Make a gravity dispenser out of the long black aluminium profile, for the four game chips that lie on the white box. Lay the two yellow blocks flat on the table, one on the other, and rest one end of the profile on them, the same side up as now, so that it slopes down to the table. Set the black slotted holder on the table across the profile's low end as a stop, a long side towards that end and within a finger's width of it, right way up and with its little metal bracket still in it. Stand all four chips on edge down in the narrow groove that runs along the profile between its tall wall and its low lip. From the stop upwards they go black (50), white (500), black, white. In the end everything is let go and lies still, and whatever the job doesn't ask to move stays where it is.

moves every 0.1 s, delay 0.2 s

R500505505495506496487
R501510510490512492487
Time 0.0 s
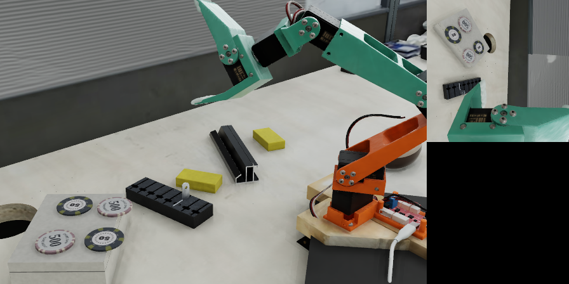C525 R493542379420555522543579456085

R502513512488514491481
R502512511488514492488
R501513511488515492486
R501513512489515493491
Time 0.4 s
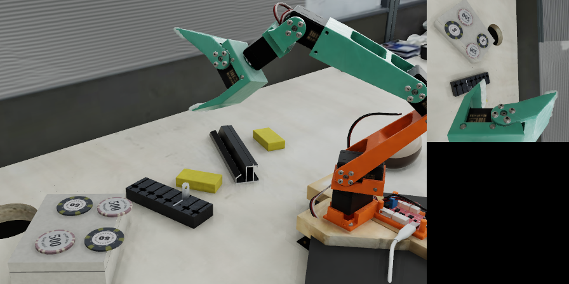C525 R493546382429566525543569443066

R502513512489515493490
R502514511489515492493
R502514511490515493493
R502514511490515493500
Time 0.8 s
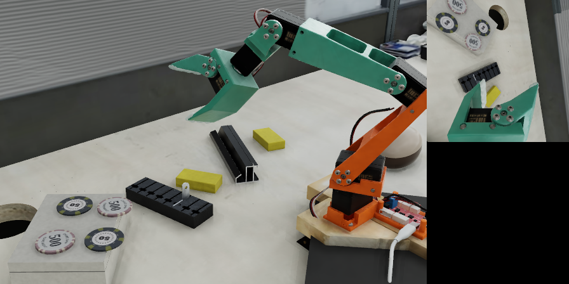C525 R493552387442577527537555425052

R502515512490516493500
R502516512490516493500
R502516512490516493500
R502516512490516493500
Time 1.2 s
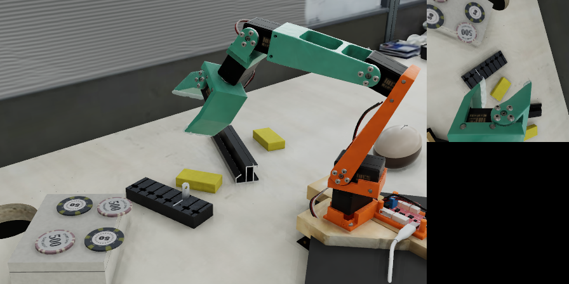C525 R493559391456586526526540412047

R502516512490515493500
R502516512491516493500
R502516511491516493500
R502516511491516492500
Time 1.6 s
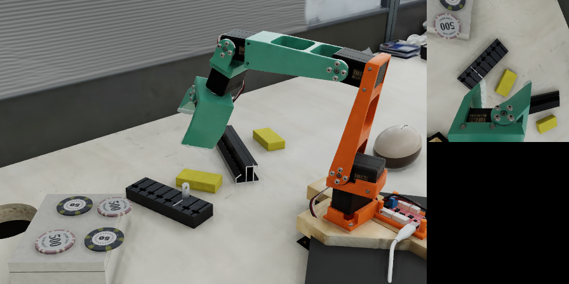C525 R493566396470593522510526404047

R502516511491516492500
R502516511491516492500
R502509506495510496500
R502507506496509496500
